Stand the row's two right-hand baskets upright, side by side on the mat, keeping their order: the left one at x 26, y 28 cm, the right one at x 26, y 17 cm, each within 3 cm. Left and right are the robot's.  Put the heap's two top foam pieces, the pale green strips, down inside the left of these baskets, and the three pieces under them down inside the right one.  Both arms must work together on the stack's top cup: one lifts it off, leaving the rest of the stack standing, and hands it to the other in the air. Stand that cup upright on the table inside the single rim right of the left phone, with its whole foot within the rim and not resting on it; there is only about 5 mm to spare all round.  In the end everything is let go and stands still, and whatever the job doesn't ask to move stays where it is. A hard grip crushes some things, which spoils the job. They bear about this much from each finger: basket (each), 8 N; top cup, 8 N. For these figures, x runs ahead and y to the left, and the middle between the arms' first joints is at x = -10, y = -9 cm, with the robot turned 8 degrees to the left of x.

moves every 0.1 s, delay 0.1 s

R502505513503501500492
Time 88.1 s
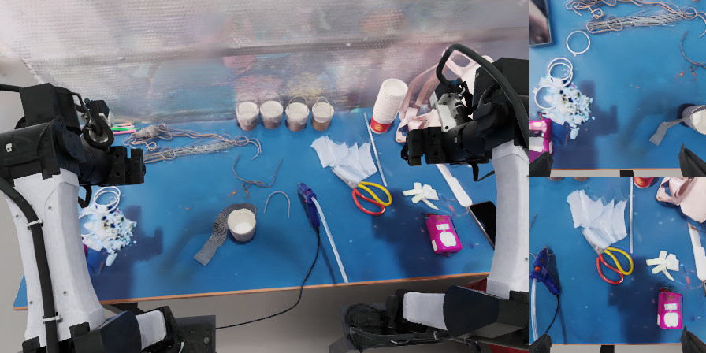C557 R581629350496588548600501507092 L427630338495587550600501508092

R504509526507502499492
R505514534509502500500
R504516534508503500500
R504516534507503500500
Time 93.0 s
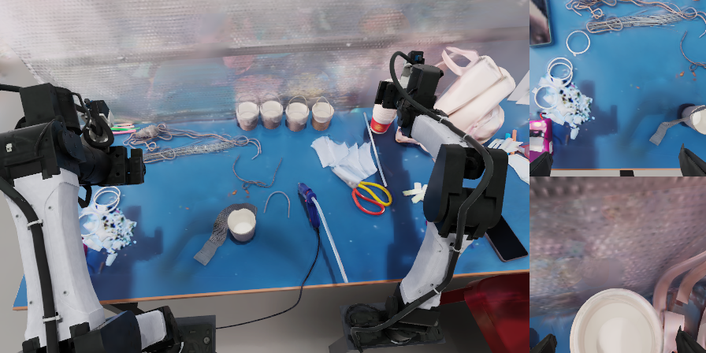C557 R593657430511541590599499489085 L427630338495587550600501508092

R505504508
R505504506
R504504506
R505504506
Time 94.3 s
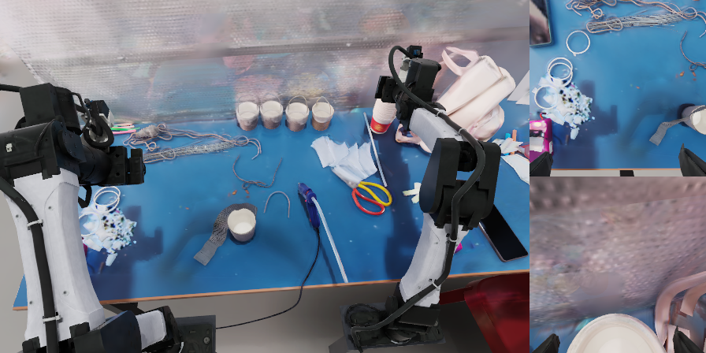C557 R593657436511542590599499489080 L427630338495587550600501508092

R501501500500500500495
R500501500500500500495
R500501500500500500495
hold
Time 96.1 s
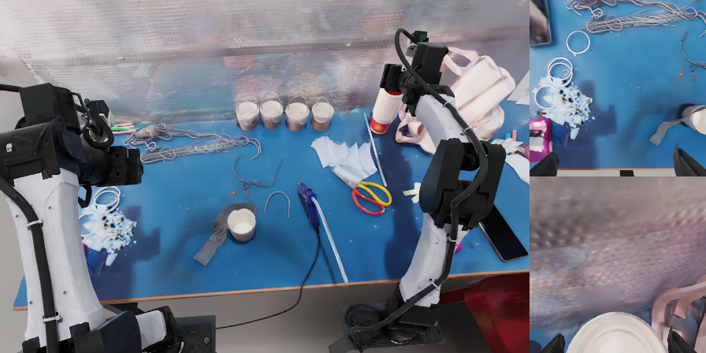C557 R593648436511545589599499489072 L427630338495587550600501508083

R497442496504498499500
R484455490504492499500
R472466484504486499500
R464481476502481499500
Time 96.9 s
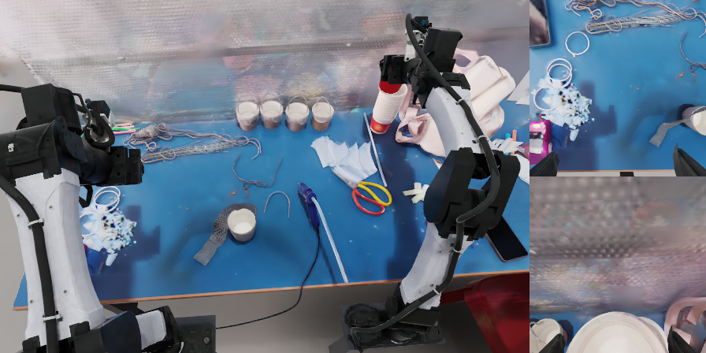C557 R584636429492545589600500508072 L428632340497586550600500506083

R447487468504473499500 L538507514509524492500
R448487467504473499500 L540505513510525492500
R448487466504473500500 L541505513511525491500
R449486466505473500500 L541506513511525491500
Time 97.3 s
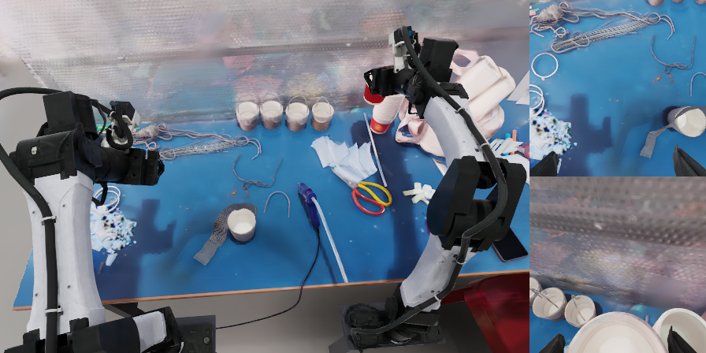C557 R572638422472545585595501531072 L437637346514582556599493485083

R449487465505473500500 L542505512510526491500
R450489464504473500500 L542504511510526491500
R450490463504473500500 L542505512510526491500
R451490462504473500500 L541508513509526490500
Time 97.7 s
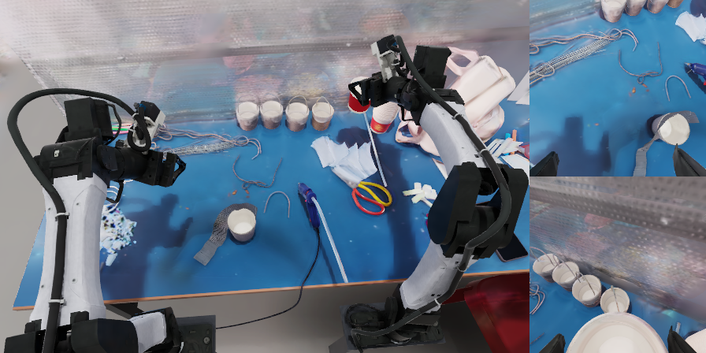C557 R560639414452544576585502552072 L448640352533574559592489462083

R451491462504473500500 L541510513509526490500
R452491462504474501500 L541510512509526490500
R452491461505474501500 L541509511509527490500
R453491461504474501500 L541508511509527490500
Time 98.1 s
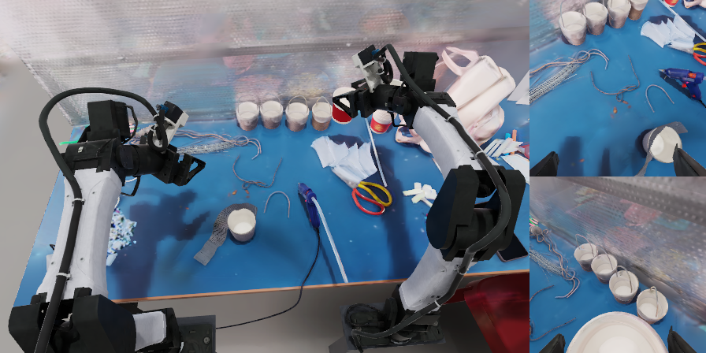C557 R547641406436544563571503571072 L459644358552565555579487440083

R454490460504473501500 L540508511509526490500
R455489461505473501500 L540508510509526490500
R455488463507474502500 L540508509509526490500
R456488465507474502500 L540507509510526490500
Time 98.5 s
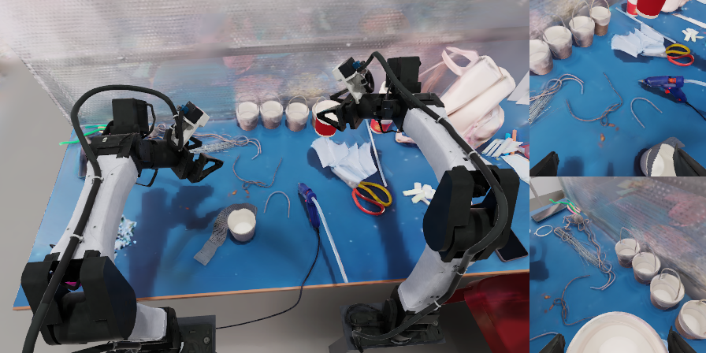C557 R535644396423545545552505585072 L470649364570556545561487422083

R456490465506474502500 L539505510511526490500
R458491467506474503500 L538501511512526489500
R458493470506474503500 L537496514514526489500
R470495478504481503500 L527489510513519491500
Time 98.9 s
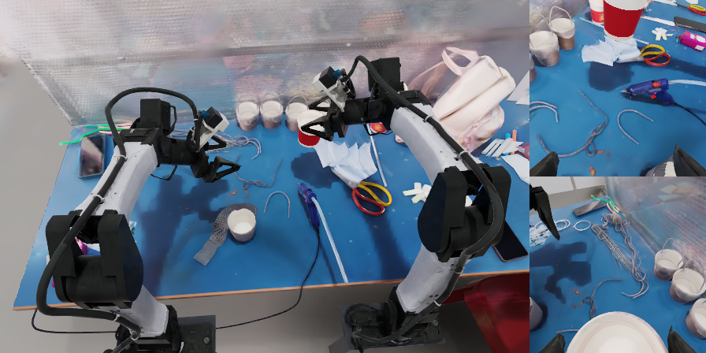C557 R523643386414544526531504595072 L482656369583548529540487409083

R473494480505482503500 L523488508512517492500
R475493480504484503500 L521488507511515492500
R473493479504483503500 L521491508510514492500
R479494483504487503500 L516492504508511494500
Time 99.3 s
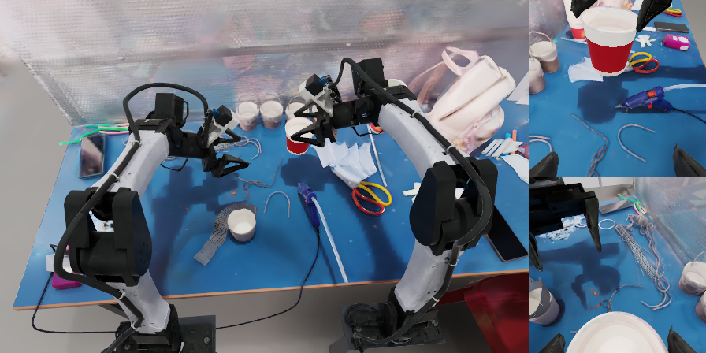C557 R516645381411543512516504599072 L488656372589541519524492403083

R482493485504488503500 L512490503507509494500
R484493486503490503500 L510488503506507495500
R483493486502490503500 L510489503505506495500
R484494487502491503500 L509491503504505496500
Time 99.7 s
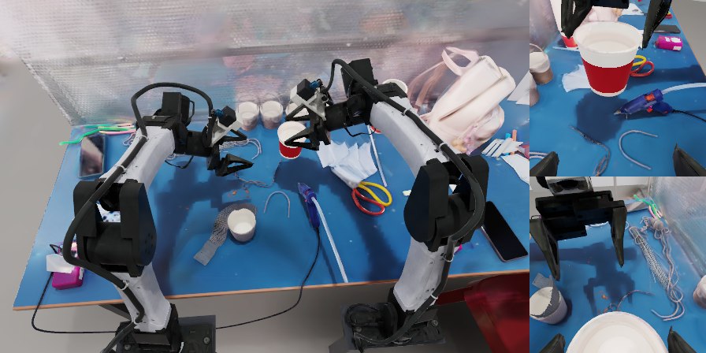C557 R512645378410543505507502600072 L491657373591539515518495402083

R486494488501491503500 L509491503504505496500
R488493489501492503500 L507491503504505496500
R488493489502492504500 L507491502503504496500
R488493488502492504500 L506490501503503496500
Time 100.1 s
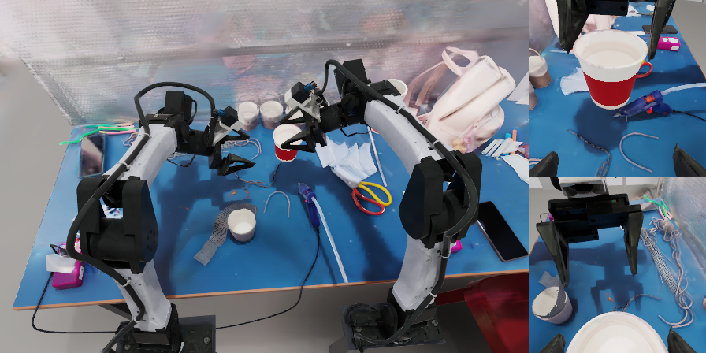C557 R509646376410543500501502600072 L492657373592538513515496401083

R489493488501493503500 L505490501503503496500
R491492490501495503500 L505490501503503497500
R492492492501496503500 L505490501503503497500
R493492493500496503500 L504492501502502497500
